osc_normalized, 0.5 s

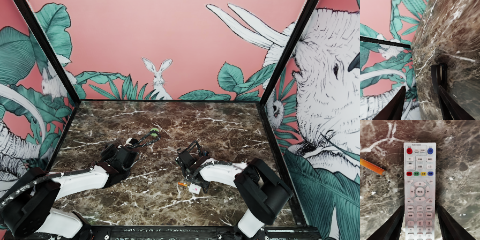R 239 -147 18, 31 -12 -94, -36 -93 0, 60. L 326 246 117, 77 50 -40, -18 -44 -88, 57. Camera -122 -56 882, 63 0 -77, 0 -100 1

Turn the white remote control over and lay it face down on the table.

[-0.003, -0.003, -0.003, 0.000, 0.000, 0.000, 0.13, 0.086, -0.081, 0.058, -0.578, -0.074, -0.001, -0.24]
